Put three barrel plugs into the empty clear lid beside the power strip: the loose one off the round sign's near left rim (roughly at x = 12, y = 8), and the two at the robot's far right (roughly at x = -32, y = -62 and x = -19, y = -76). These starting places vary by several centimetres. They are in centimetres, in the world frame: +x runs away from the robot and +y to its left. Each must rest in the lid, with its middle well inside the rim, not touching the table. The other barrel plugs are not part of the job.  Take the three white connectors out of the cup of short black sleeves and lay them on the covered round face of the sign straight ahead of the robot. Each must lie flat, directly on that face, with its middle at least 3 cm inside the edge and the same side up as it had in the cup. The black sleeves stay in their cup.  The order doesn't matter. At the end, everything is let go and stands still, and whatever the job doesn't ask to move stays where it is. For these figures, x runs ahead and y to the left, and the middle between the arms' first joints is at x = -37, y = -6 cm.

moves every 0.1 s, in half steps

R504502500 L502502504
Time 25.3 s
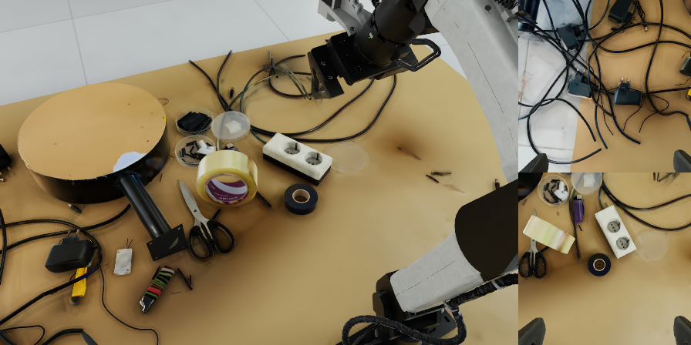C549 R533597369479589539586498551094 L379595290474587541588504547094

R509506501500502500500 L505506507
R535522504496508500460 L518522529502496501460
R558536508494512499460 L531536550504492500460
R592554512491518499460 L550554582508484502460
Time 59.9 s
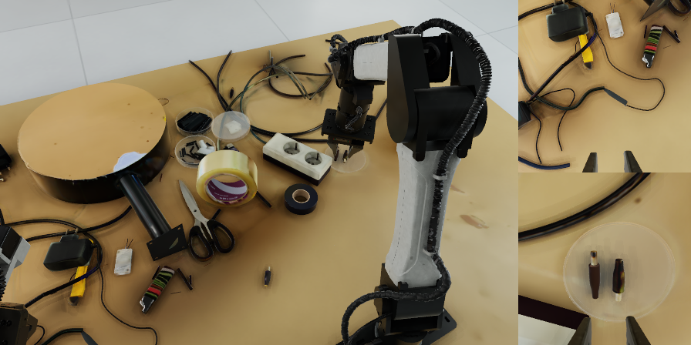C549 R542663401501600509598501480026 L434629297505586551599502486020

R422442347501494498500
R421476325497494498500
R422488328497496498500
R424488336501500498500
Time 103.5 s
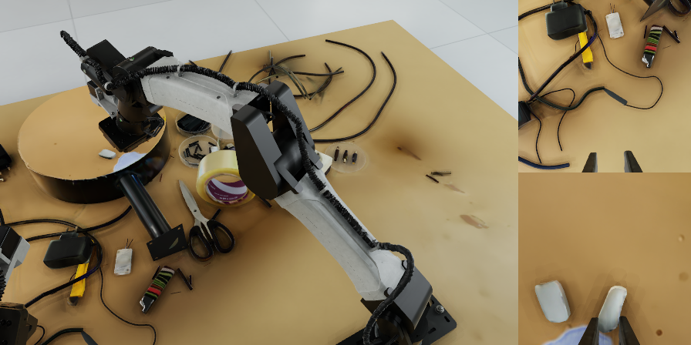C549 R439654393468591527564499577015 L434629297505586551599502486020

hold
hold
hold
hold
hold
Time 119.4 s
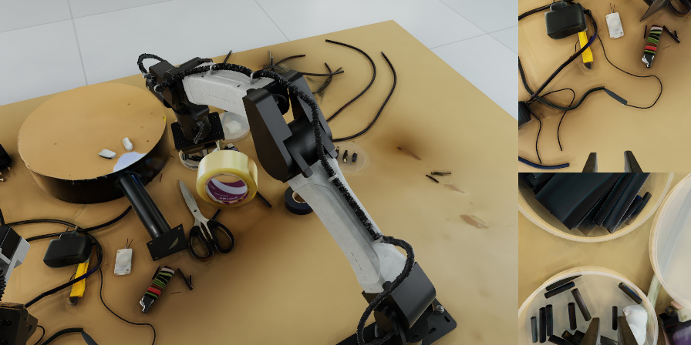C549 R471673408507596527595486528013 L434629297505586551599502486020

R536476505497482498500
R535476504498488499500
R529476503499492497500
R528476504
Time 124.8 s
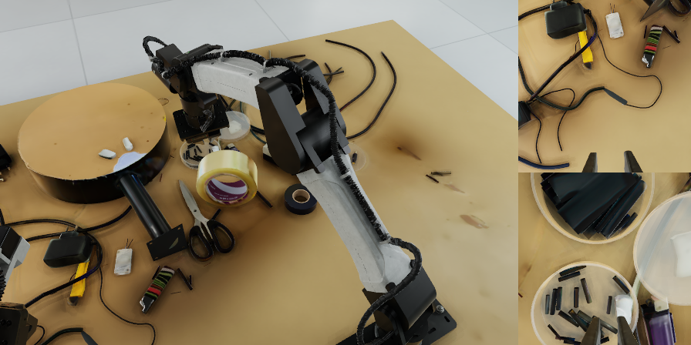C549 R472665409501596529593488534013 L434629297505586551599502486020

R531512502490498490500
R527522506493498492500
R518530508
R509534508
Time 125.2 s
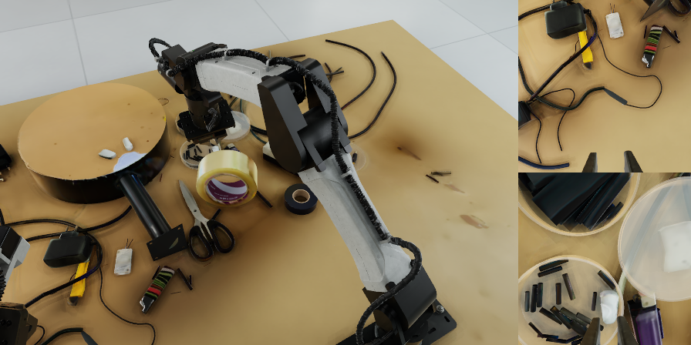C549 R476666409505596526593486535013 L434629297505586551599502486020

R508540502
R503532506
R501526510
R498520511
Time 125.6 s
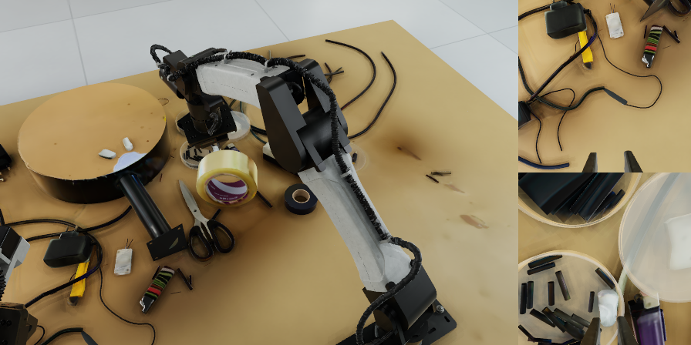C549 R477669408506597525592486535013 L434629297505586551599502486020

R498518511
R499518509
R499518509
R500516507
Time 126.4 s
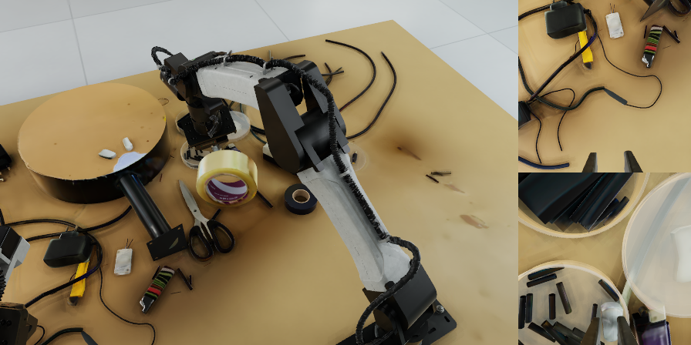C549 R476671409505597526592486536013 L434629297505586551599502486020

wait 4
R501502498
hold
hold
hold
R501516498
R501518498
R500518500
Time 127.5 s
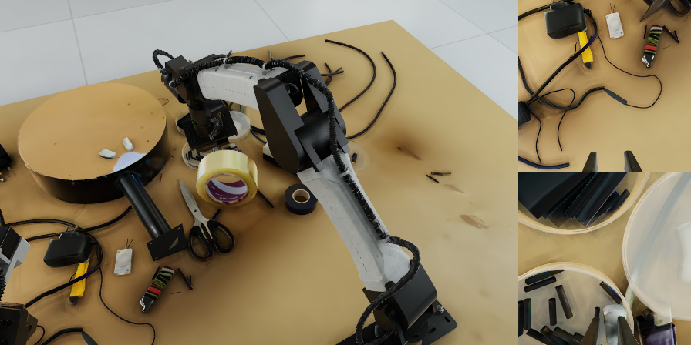C549 R477672409506597525592485536013 L434629297505586551599502486020

R499512502
R499512502
R499512502
R499510502
R499510502
R499508502
R499508502
R499506502
R499506502
R499506502
R499504502
R499504502
R499502502
R500500500
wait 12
R500494500
R500492500
R500492500
R500490500
R500490500
R500488500
R500500500
hold
hold
hold
hold
hold
hold
hold
R497500498
R492498498
R490498497
R486498496
R482496494
R480496495
R477496496
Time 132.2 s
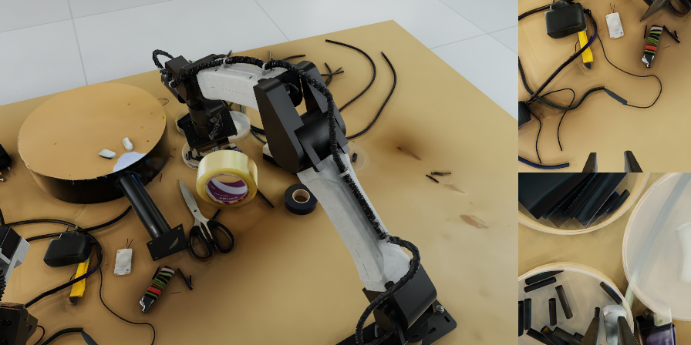C549 R477672409506597525592485536013 L434629297505586551599502486020

R476496498
R472496496
R471496495
R467496493
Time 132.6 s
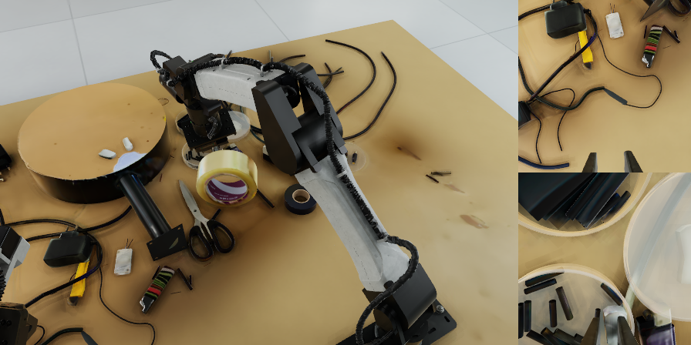C549 R477672409508597525592483536013 L434629297505586551599502486020

R464496491
R466496492
R466496492
R469496489
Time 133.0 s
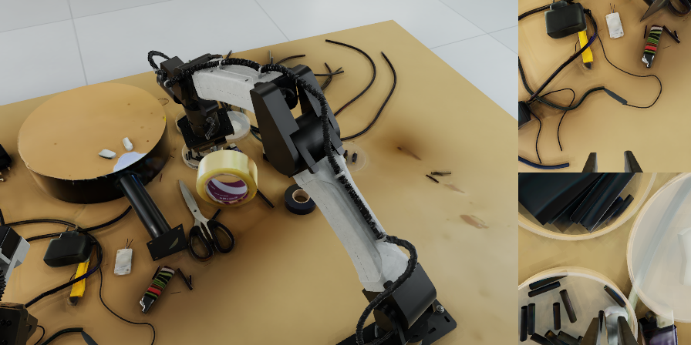C549 R476672409508596526592483536013 L434629297505586551599502486020

R471496490
R500500500500500500500
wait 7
R497500498
R492500498
R490500497
R486500496
R484500495
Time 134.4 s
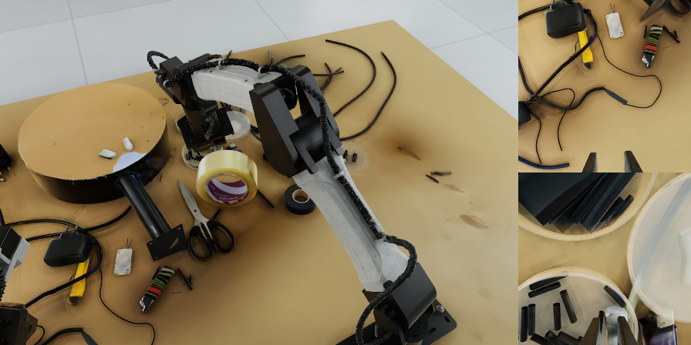C549 R476672409509596526592482536013 L434629297505586551599502486020

R480500495
R478500494
R474500492
R475500490
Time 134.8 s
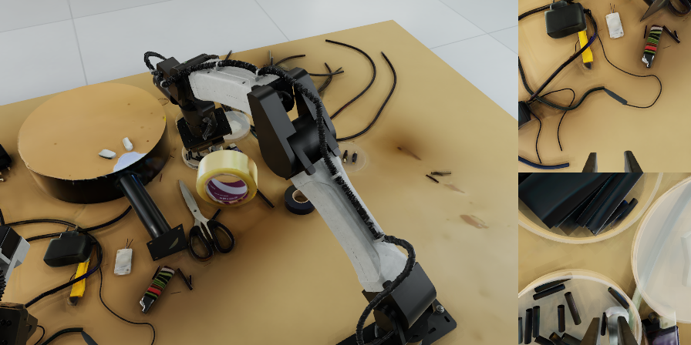C549 R475672410510596526591481536013 L434629297505586551599502486020

R474500489
R474500489
R474500489
R479500488
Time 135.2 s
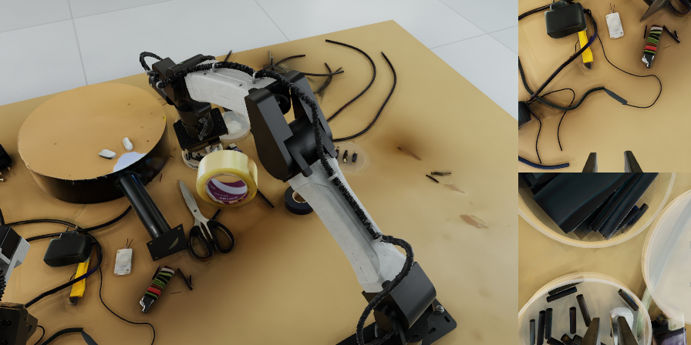C549 R473672410509596527592481536013 L434629297505586551599502486020

R484500488
R485502489
R487502490
R500500500500500500500
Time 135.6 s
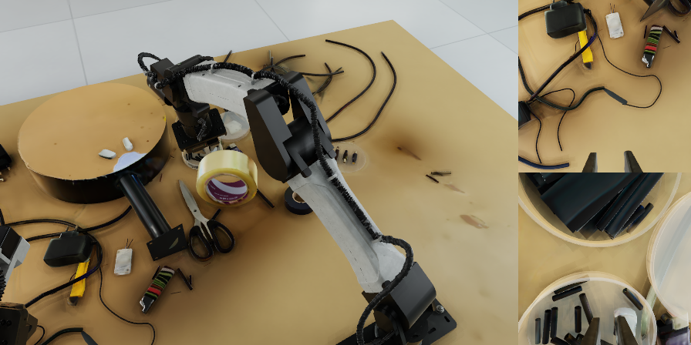C549 R472672409509596527592481535013 L434629297505586551599502486020

R500500500
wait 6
R499492502502500501500
R498482503
R498474503505500503500
R495466504506500506500
R497466505506500506500
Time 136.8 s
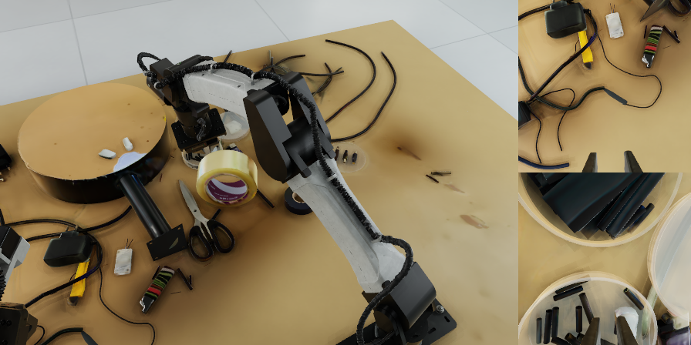C549 R472672409509596527592481535013 L434629297505586551599502486020

R498468503504500505500
R498468503505500503500
R498468503505500503500
R497468505506500506500
R497468505506500506500
R497468505504500505500
R500470504505500503500
R498470503505500503500
R497470505505500503500
R500478504
R502490501
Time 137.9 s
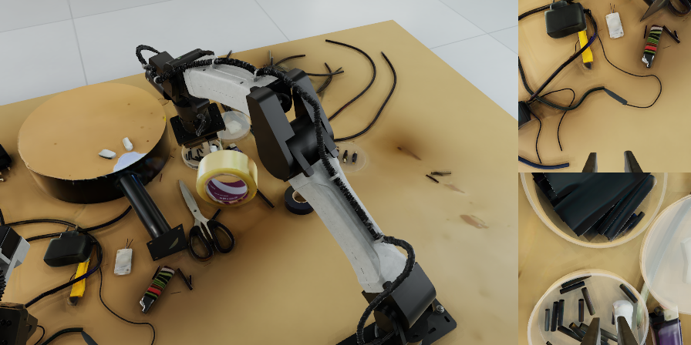C549 R471669410507595529592482535013 L434629297505586551599502486020

hold
R503504499
R503504499
R503504499
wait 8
R496502502500494504500
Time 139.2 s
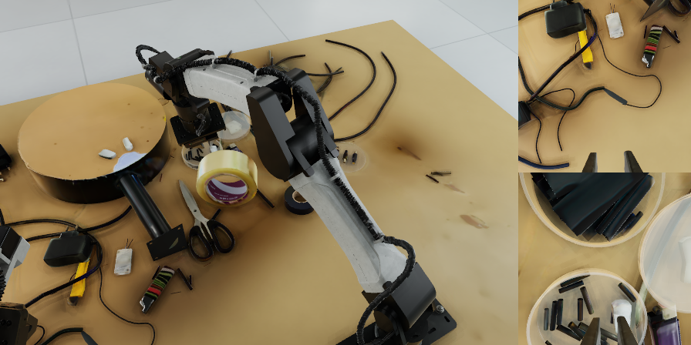C549 R472669409508595529592482535013 L434629297505586551599502486020

R492502502499488506500
R475498507499466518500
R456488516500446532500
R442486520499438541500
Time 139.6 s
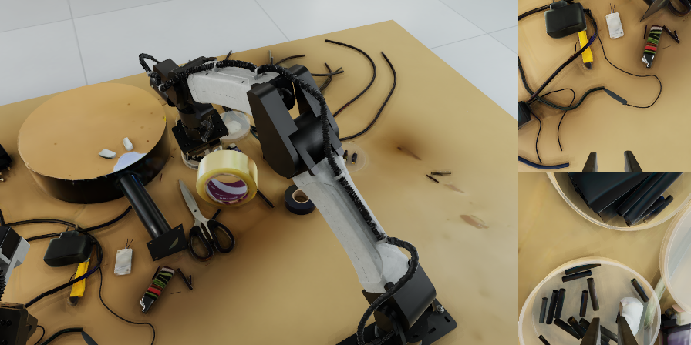C549 R472672407502597526586485549013 L434629297505586551599502486020

R439486530500438544500
R449496528502454536500
R460504521503468527500
R467498513502480520500
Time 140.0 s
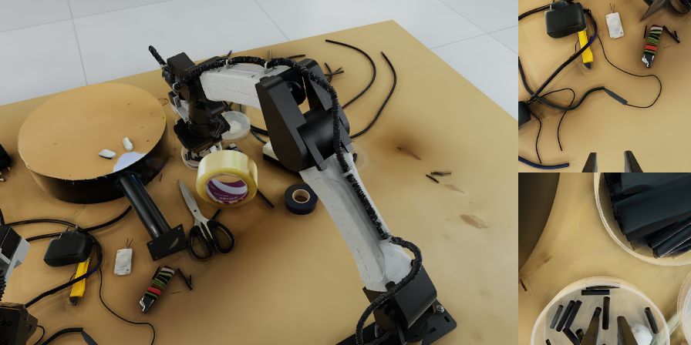C549 R470672409487596524577494564013 L434629297505586551599502486020

R468496512502486517500
R473496510501490514500
R476496509501492514500
R474498513501494514500
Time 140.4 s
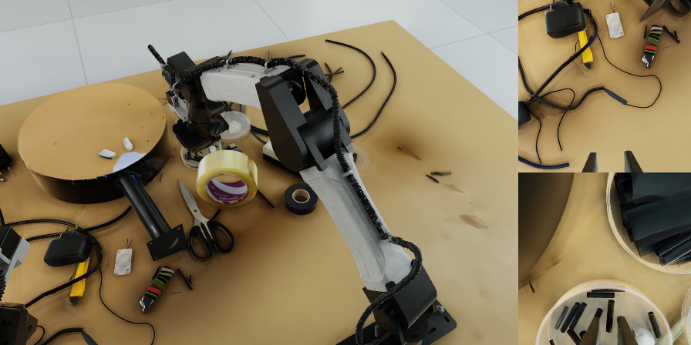C549 R469672410484596524575496566013 L434629297505586551599502486020

R470498515501494514500
R468498519500496512500
R464500523499498509500
R463504525500498507500
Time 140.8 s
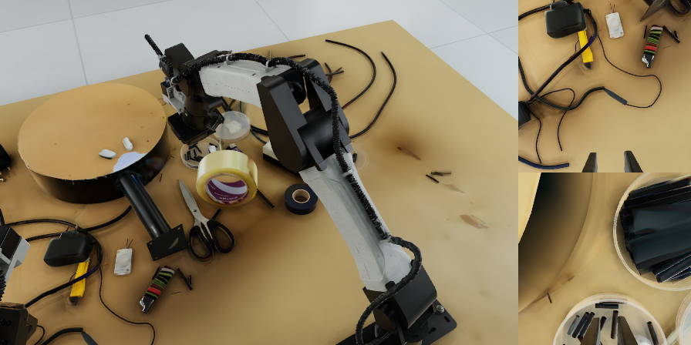C549 R465667413478594528574497567013 L434629297505586551599502486020

R474526513
R492548498489498496500
R498552492487498495500
R498546492489498496500
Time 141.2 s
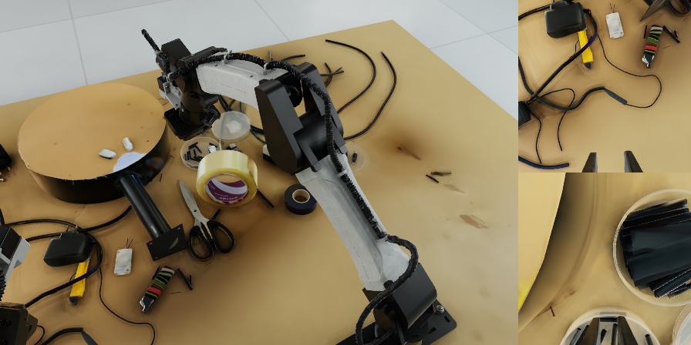C549 R464668415479594528574497567013 L434629297505586551599502486020

R497538494491498499500
R495534497493498500500
R495536497493498500500
R495532497494500499500
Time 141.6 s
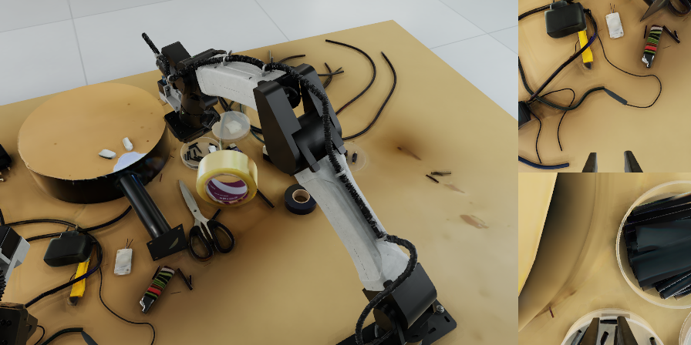C549 R464669414478594526574498567013 L434629297505586551599502486020

R497524498
R499516497
R503516495
R503510495
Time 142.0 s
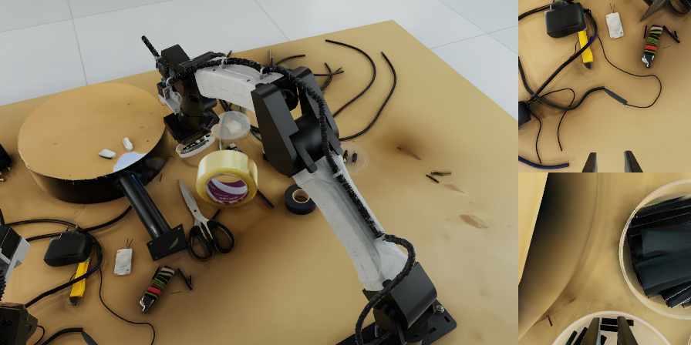C549 R463671415478594525574499568013 L434629297505586551599502486020

R502506497
R502506497
R502506497
R502506497
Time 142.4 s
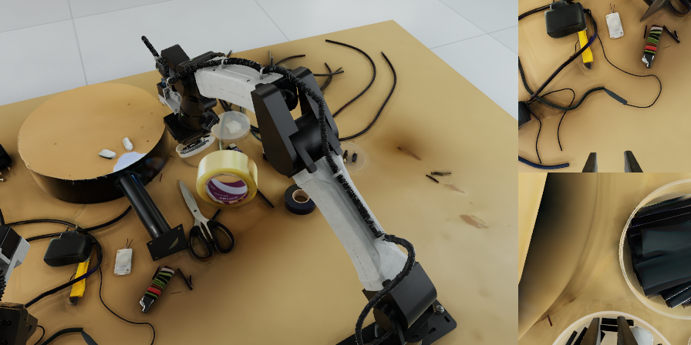C549 R463671415478594525574499567013 L434629297505586551599502486020

R504506498
R502506497
R502506497
R502506497
R502506497
R502506497
R502504497
R502504497
R502504497
R501504498
R501504498
R501504498
R503504499
R503504499
R504502498
R505502496
R506502494
R508502493
R508500493
R509498492
R512498491
R512496491
R512496491500498500500
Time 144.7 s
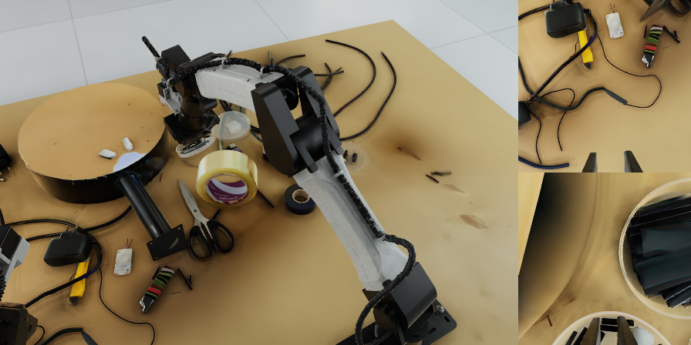C549 R463671414478594526574499567013 L434629297505586551599502486020

R512494491
R513494489
R516494488
R516494488
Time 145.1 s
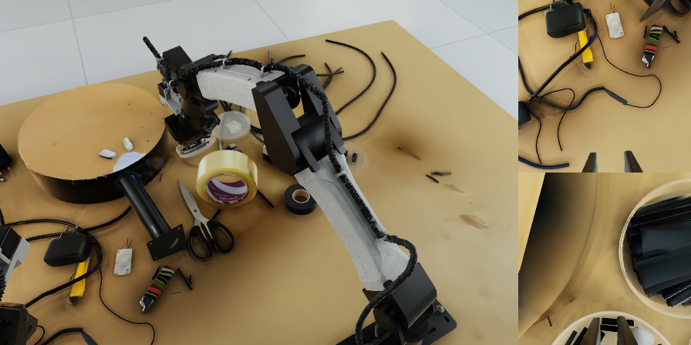C549 R463671414477594527574499567013 L434629297505586551599502486020

R516494488
R516494488
R516494488
R516494488
R516494488
R516494488
R516494488
R516494488
R516494488
R516494488
R516492488
R516492488
R515490490
R515488490
R515486490
R513484489498498499500
R513480489
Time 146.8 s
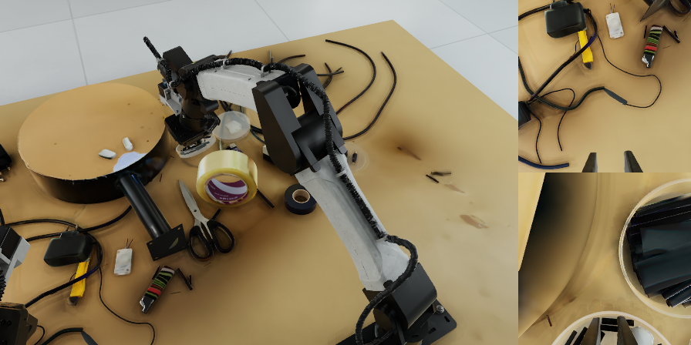C549 R463671414477593527574499567013 L434629297505586551599502486020

R514480492
R514476492
R512474491
R511472493
R511470493500500500500
R511468493
R511466493
R511464493
R510462494502498501500
R510458494
R510458494
R510456494
R510456494
R510456494
R510456494
R510456494
R510456494
R510456494
R510456494
R510456494
R510456494
R510456494
R510456494
R510454494
R510452494
R510450494502498504500
R509446496
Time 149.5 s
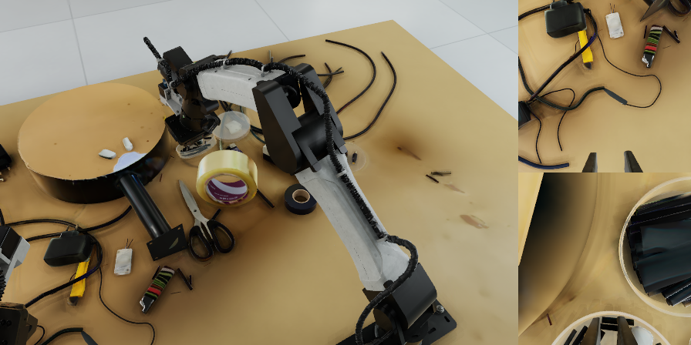C549 R463671414477594527574499567013 L434629297505586551599502486020

R508442498504498505500
R505438499506500506500
R504434500506500506500
R503430502508498507500
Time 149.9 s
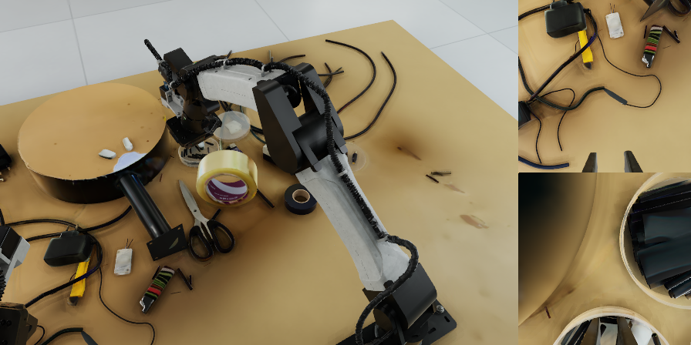C549 R465672413479595525574499567013 L434629297505586551599502486020

R500424507509498508500
R496416511512500511500
R496412511514498512500
R495408513515498513500
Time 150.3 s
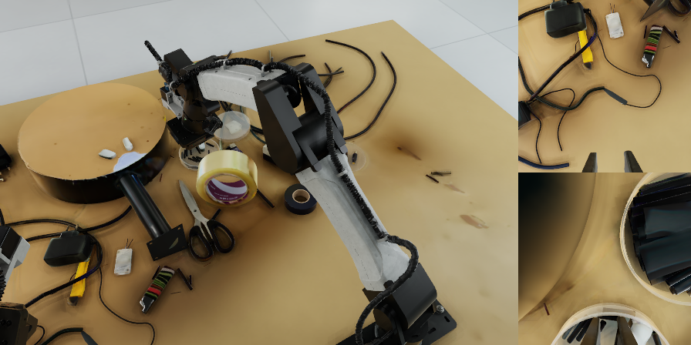C549 R465672412479595524574499567013 L434629297505586551599502486020

R495404513515500513500
R491402516515500513500
R490398517517498514500
R490394517517498514500
R490392517517500514500
R490392517519500515500
R489392519519498515500
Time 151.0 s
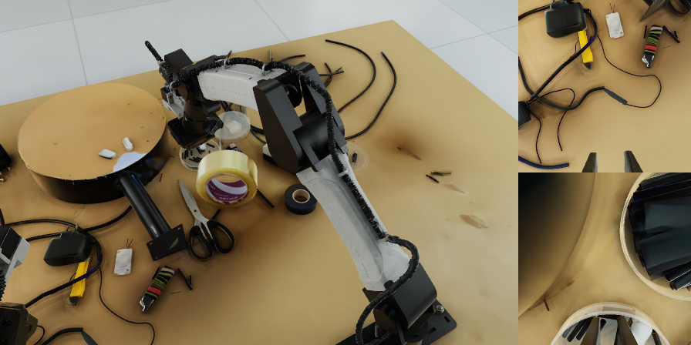C549 R466672412480595524574499567013 L434629297505586551599502486020

R489392519519498515500
R489392519519500515500
R489392519519500515500
R489398519519500515500
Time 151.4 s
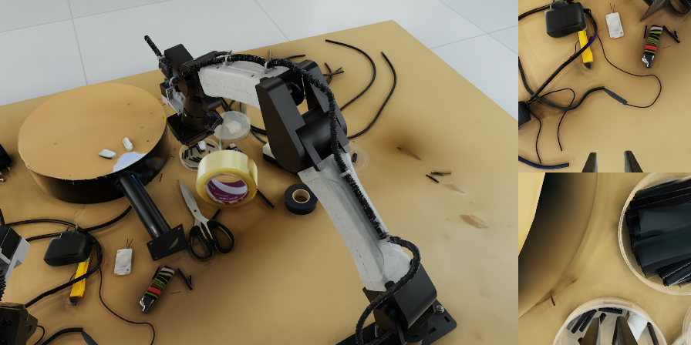C549 R465667412478594526574499567013 L434629297505586551599502486020

R490416517515500513500
R493444512511498509500
R495476509506498506500
R496496507
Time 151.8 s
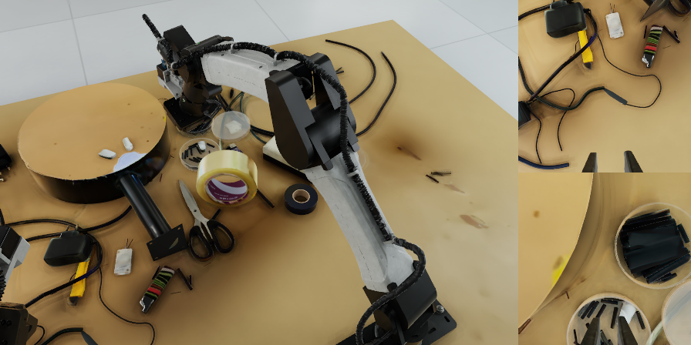C549 R464659413474592530574499567013 L434629297505586551599502486020

R495500504
R495502504
R495502504
R498502503
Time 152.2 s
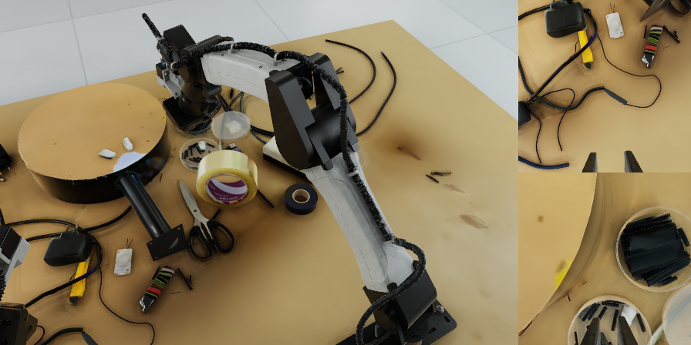C549 R464659414473591531573499568013 L434629297505586551599502486020

hold
R500504500
R502504501
R502504501
R503504499
R503504499
R503504499
